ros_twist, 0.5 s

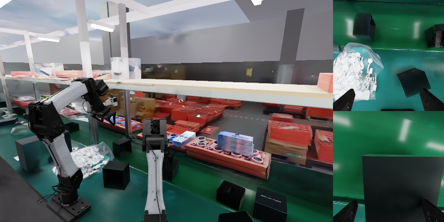R 428 16 72, 26 -7 -96, 17 -98 12, 95. L 272 281 314, 46 2 -89, 1 -100 -2, 95. Camera -316 -467 593, 83 51 -24, 53 -85 0

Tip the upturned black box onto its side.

right_twist: {linear: {x: 0.013, y: -0.067, z: 0.030}, angular: {x: 0.67, y: 0.10, z: -0.04}}
right_gripper: {position: 0.095}
left_twist: {linear: {x: 0.000, y: 0.000, z: 0.000}, angular: {x: 0.00, y: 0.00, z: 0.00}}
left_gripper: {position: 0.095}
